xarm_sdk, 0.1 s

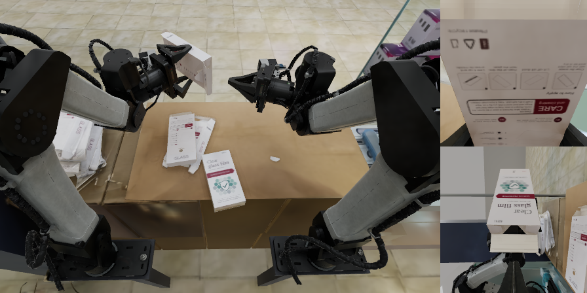R 357 -54 208, 36 93 -1, -2 0 -100, 0. L 434 59 206, 67 -74 3, 0 5 100, 81. Camera -85 -5 555, 58 -3 -82, -2 -100 2
right.set_servo_cartesian([356.5, -54.2, 207.6, -90.5, 1.1, -21.3])
right.set_gripper_position(0)
left.set_servo_cartesian([434.0, 58.8, 205.7, 88.0, 1.8, 42.3])
left.set_gripper_position(733)

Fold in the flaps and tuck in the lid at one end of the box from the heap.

right.set_servo_cartesian([349.3, -40.9, 208.9, -90.5, 1.0, -19.2])
left.set_servo_cartesian([436.4, 64.9, 204.8, 88.8, 1.8, 43.0])
left.set_gripper_position(711)
